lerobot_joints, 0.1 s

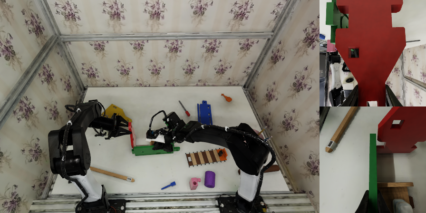R joints 44 109 68 -17 -33 -38, 255 74 76, -4 70 -71, 100 5 -1, 11. L joints 7 100 72 -68 59 -84, 310 197 160, 5 -86 -50, 100 6 0, 38. Camera -149 59 875, 64 -2 -77, -2 -100 0
{"right_j1.pos": 43.5, "right_j2.pos": 108.9, "right_j3.pos": 68.5, "right_j4.pos": -17.0, "right_j5.pos": -32.8, "right_j6.pos": -38.2, "right_grip.pos": 12, "left_j1.pos": 7.3, "left_j2.pos": 100.0, "left_j3.pos": 72.4, "left_j4.pos": -68.0, "left_j5.pos": 59.4, "left_j6.pos": -83.6, "left_grip.pos": 40}

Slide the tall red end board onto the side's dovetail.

{"right_j1.pos": 43.5, "right_j2.pos": 109.7, "right_j3.pos": 68.0, "right_j4.pos": -18.3, "right_j5.pos": -32.5, "right_j6.pos": -38.5, "right_grip.pos": 0, "left_j1.pos": 7.9, "left_j2.pos": 100.3, "left_j3.pos": 71.8, "left_j4.pos": -67.7, "left_j5.pos": 59.3, "left_j6.pos": -82.6, "left_grip.pos": 27}
